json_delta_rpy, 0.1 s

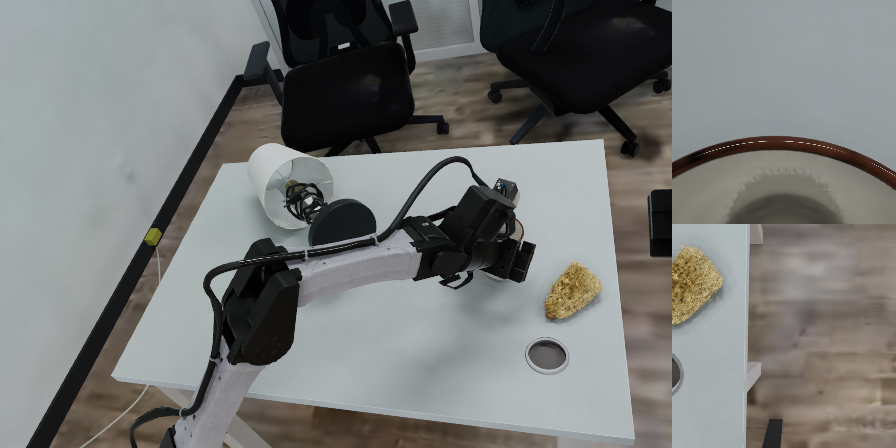R 267 -349 298, 45 2 -89, 2 -100 -2, 92. L 449 -115 53, 63 -28 -73, -41 -91 -1, 88. Camera -146 -197 805, 61 38 -70, 24 -93 -29

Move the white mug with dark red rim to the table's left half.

{"left": {"position": {"x": 0.4, "y": 0.0, "z": 0.0}, "grip": 0.84}}
